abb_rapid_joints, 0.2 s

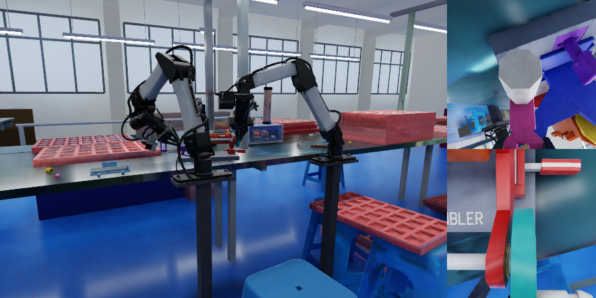R joints 72 122 105 -72 22 88, 190 67 109, 36 -9 -93, -28 -96 -2, 10. L joints 24 109 72 -73 44 -32, 296 313 94, 6 -73 -68, 89 -28 37, 23. Camera -882 649 288, 89 -42 -18, -43 -90 0
T_ROB_R: MoveAbsJ [72.0,121.9,105.2,-71.8,21.8,88.0], vmax, fine, tool0;
T_ROB_R: g_MoveTo 10.1;
T_ROB_L: MoveAbsJ [23.7,108.9,72.2,-72.9,43.9,-32.2], vmax, fine, tool0;
T_ROB_L: g_MoveTo 23.4;

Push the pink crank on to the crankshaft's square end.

T_ROB_R: MoveAbsJ [71.9,121.6,104.8,-72.1,21.7,87.9], vmax, fine, tool0;
T_ROB_R: g_MoveTo 0.0;
T_ROB_L: MoveAbsJ [23.1,106.5,71.0,-75.2,45.5,-32.8], vmax, fine, tool0;
T_ROB_L: g_MoveTo 0.0;
